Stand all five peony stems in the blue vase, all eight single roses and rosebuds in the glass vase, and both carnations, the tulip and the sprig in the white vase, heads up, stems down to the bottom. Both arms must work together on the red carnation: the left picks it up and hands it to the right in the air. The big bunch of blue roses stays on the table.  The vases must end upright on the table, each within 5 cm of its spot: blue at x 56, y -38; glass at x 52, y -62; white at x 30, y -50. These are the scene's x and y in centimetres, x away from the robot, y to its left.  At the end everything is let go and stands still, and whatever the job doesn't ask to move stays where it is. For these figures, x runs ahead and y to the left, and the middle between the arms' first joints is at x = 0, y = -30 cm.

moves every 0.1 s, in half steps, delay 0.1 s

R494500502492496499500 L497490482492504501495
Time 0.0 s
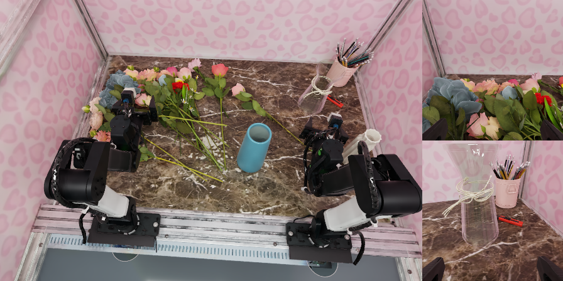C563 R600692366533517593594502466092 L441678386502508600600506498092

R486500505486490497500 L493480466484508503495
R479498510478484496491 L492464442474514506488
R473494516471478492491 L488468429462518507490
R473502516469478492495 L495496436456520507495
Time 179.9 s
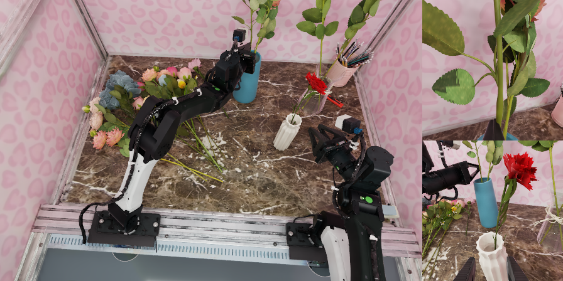C563 R576663345464519591593516534032 L536654422544501590589490456000

L500504500
L500504500
L500504500
L502504500
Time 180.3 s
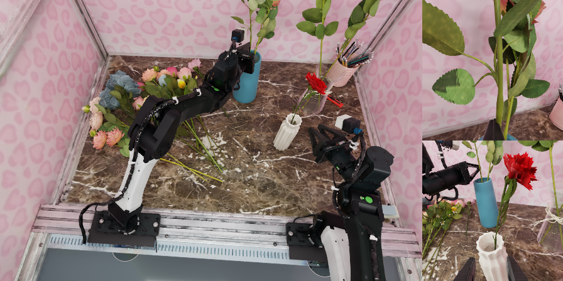C563 R576663345464519591593516534032 L535654422545499589589489455000

L502504500
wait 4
L500502500498500502532
L500504500498500502532
L500502500498500502520
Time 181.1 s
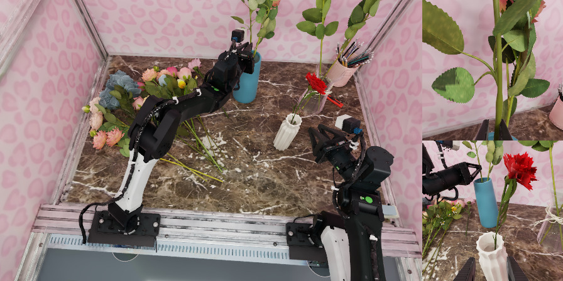C563 R576663345464519591593516534032 L536655422545499589589489455021

hold
L500494498
L500494498
L493488485
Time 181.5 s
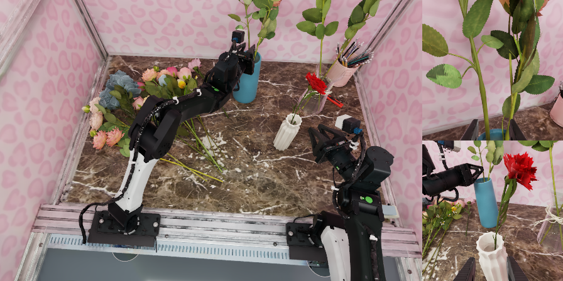C563 R576663345464519591593516534032 L536656422545501589589489455031

L486484473
L474476450
L464448431508500495500
L460438423508500493500
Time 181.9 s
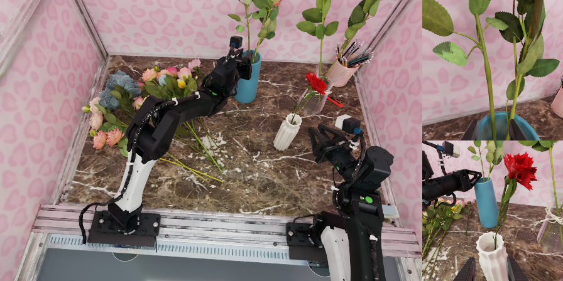C563 R576663345464519591593516534032 L532662418545507589589490456031

L462426431511498491500
L473416440515500489500
L480418447517500487500
L480426455515498489500
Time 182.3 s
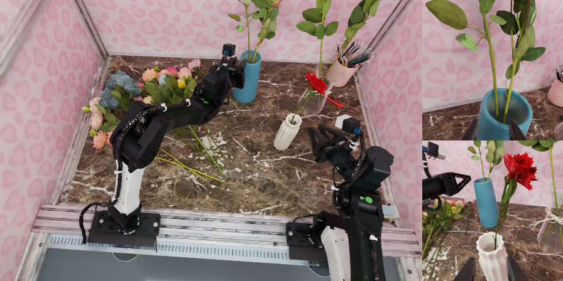C563 R576663345464519591593516534032 L528660410546507588589490455031

L483434461513498489500
L485436465513498491500
L486434469513498491500
L488436475513498491500
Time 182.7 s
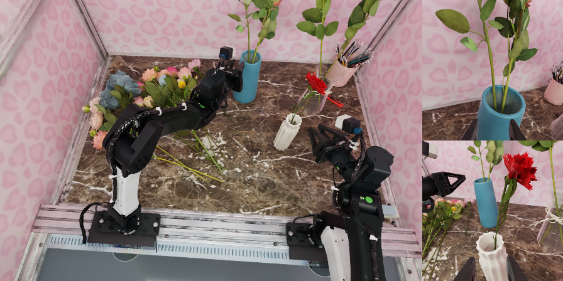C563 R576663345464519591593516534032 L526659405546507588588490454031

L488438475513498491500
L488440473513498491500
L488442471511498491500
L490438475511498491500
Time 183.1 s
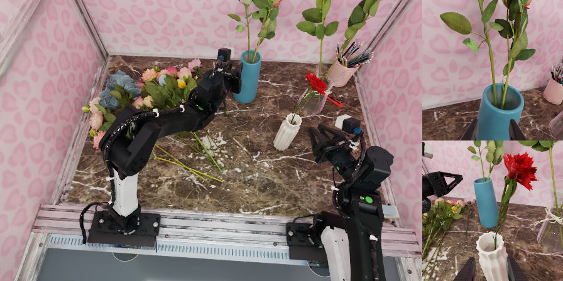C563 R576663345464519591593516534032 L524658403546506588588490454031

L492438481513498491500
L493442485511498491500
L495448484511498491500
L495450484511498491500
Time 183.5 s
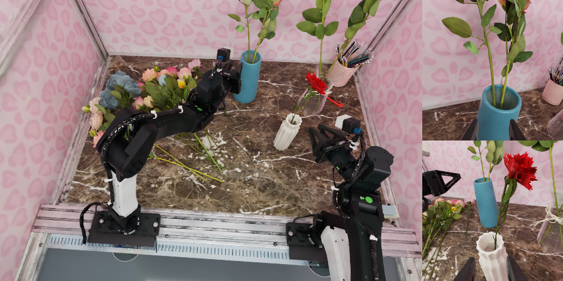C563 R576663345464519591593516534032 L524657402546506588588490454031

L495450484511498491500
L495450488510498493500
L496462494508498495500
L498482498
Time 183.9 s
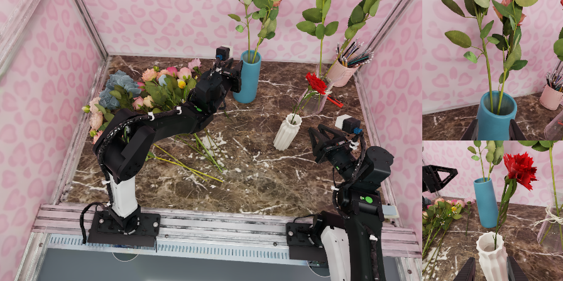C563 R576663345464519591593516534032 L523651401546501589588489454031

hold
L502506502
L502504502
L502506502
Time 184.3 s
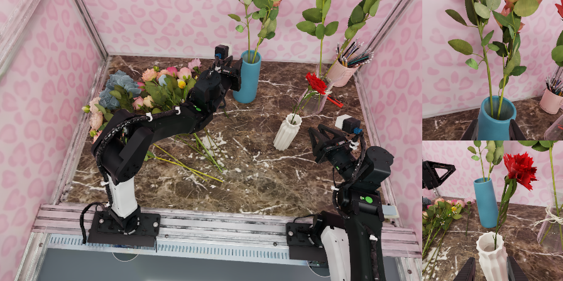C563 R576663345464519591593516534032 L523649400545499589589489455031

L502504502
L502504502
L502504502
L502504502
L502504502
L502504502
L502504502
L502504502
L502504502
L502504502
L502506502
L502506502
L500508502
L500506502
L490514499492496501500
L480520496484492501500
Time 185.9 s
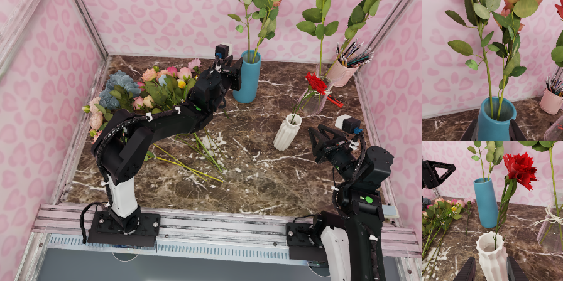C563 R576663345464519591593516534032 L523649400545500589589489455031

L463530491470484500500
L447532484460480499500
L434526475454476498500
L428522472452472496500
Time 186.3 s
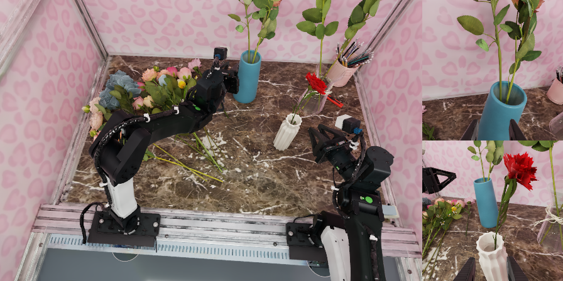C563 R576663345464519591593516534032 L519656400538516591592485464031

L424528474450470498500
L424536476448470500500
L422538476448470500494
L422538472448468500494
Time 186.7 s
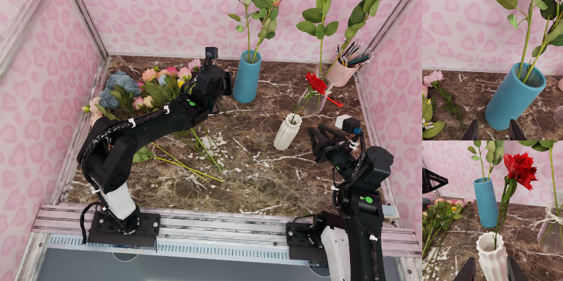C563 R576663345464519591593516534032 L512661397529536589595480477030

L414536475448466500495
L412534473448466500500
L409534471448466500500
L413538469448466500500
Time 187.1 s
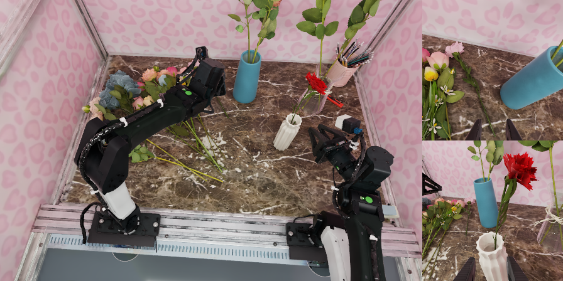C563 R576663345464519591593516534032 L503666395517557580597477496025

L417546466446468500500
L421554464444470502500
L423566464440470505495
L423570460438470505495
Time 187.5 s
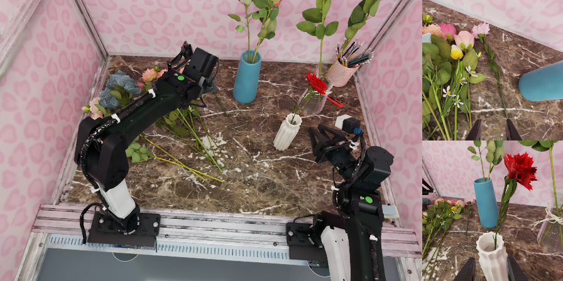C563 R576663345464519591593516534032 L493669392506574567596478515024

L422566458438470505500
L422560454440470503500
L424558452440470503500
L426556452440470503500
